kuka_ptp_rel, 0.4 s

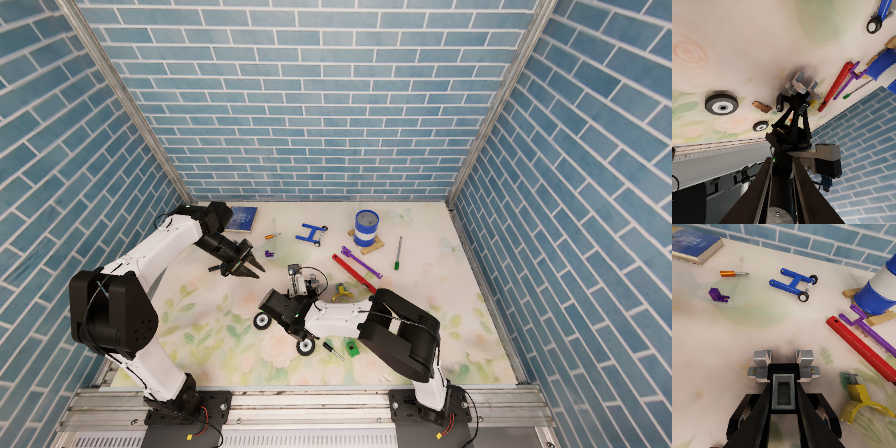R joints 64 114 67 -11 47 39, 301 33 59, 81 1 -59, 11 -98 15, 25. L joints -8 104 87 -78 40 -44, 303 154 157, -15 -63 -77, 65 -64 40, 21. Camera -53 -58 801, 64 -1 -77, -1 -100 1

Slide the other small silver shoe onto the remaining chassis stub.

R: PTP_REL {A1 -2.87, A2 0.97, A3 -2.16, A4 6.77, A5 -0.29, A6 -0.50}
R: GRIP(0.0)
L: PTP_REL {A1 -0.05, A2 -0.01, A3 -0.01, A4 0.10, A5 0.01, A6 -0.08}
L: GRIP(21.1)
